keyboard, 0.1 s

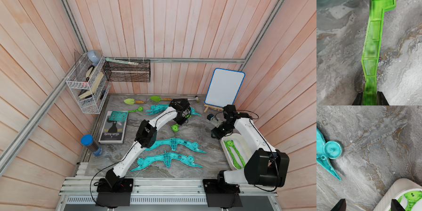R 376 742 394, -11 98 16, 82 0 57, 50. L 176 830 547, 25 94 23, 66 1 -75, 16. Camera 886, 1 76 65, 100 -1 0

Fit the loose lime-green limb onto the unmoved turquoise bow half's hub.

L> a4 r10 s5 q2 x16
